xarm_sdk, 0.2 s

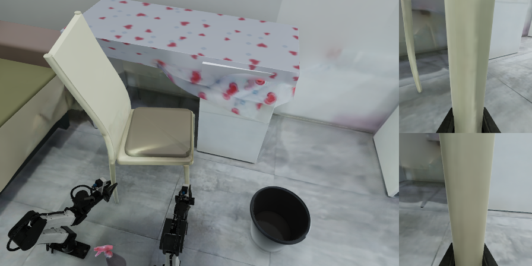R 423 -222 184, 99 14 4, 13 -99 4, 24. L 316 163 200, 92 -39 1, -39 -92 -6, 26. Camera -325 -431 1453, 67 15 -73, 27 -96 5
right.set_servo_cartesian([423.1, -221.7, 184.2, 47.7, -86.7, 140.0])
right.set_gripper_position(217)
left.set_servo_cartesian([316.2, 162.7, 199.6, -81.5, -86.7, -121.6])
left.set_gripper_position(236)

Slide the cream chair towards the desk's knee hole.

right.set_servo_cartesian([452.7, -216.7, 173.4, 71.1, -89.8, 120.5])
right.set_gripper_position(0)
left.set_servo_cartesian([299.7, 143.0, 182.1, -190.3, -88.3, -10.9])
left.set_gripper_position(0)
